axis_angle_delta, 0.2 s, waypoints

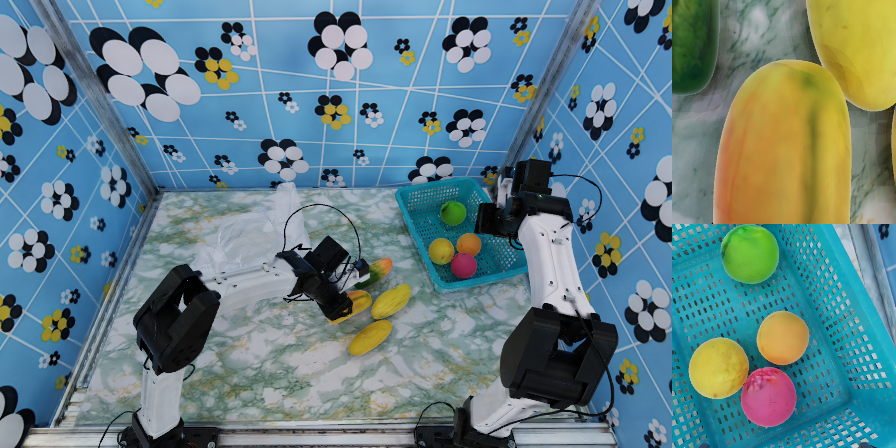R 407 -405 233, 55 -11 -83, -19 -98 0, 61. L 297 -57 54, 10 -43 -90, -86 -50 14, 47. Camera -117 -46 879, 63 1 -77, 0 -100 -1

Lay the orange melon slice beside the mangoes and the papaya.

right position: 0.0 0.0 0.0; gripper: 6.1
left position: 0.2 -0.2 -1.1; rotation: 0.99 0.14 -0.03 0.4; gripper: 7.0
